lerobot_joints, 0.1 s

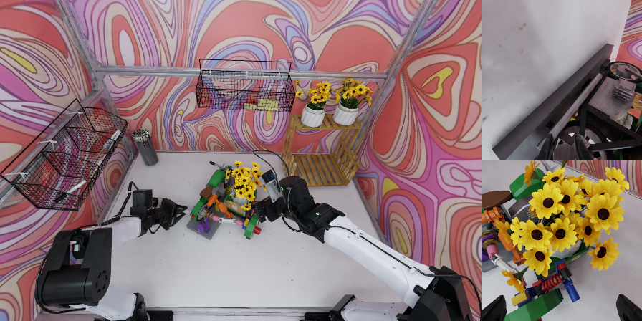R joints 35 75 57 -20 0 0, 325 -82 199, 65 45 -62, 57 -82 0, 93. L joints 4 90 37 5 39 -67, 359 226 65, 56 -59 -58, 54 -27 80, 17. Camera -90 15 818, 70 -1 -72, 0 -100 2
{"right_j1.pos": 34.7, "right_j2.pos": 75.4, "right_j3.pos": 57.3, "right_j4.pos": -20.3, "right_j5.pos": 0.2, "right_j6.pos": -0.5, "right_grip.pos": 99, "left_j1.pos": 3.9, "left_j2.pos": 89.7, "left_j3.pos": 37.1, "left_j4.pos": 4.5, "left_j5.pos": 39.3, "left_j6.pos": -66.9, "left_grip.pos": 18}

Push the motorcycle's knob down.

{"right_j1.pos": 34.7, "right_j2.pos": 75.4, "right_j3.pos": 57.3, "right_j4.pos": -20.3, "right_j5.pos": 0.2, "right_j6.pos": -0.5, "right_grip.pos": 100, "left_j1.pos": 3.5, "left_j2.pos": 88.5, "left_j3.pos": 40.3, "left_j4.pos": 1.1, "left_j5.pos": 39.9, "left_j6.pos": -67.3, "left_grip.pos": 12}
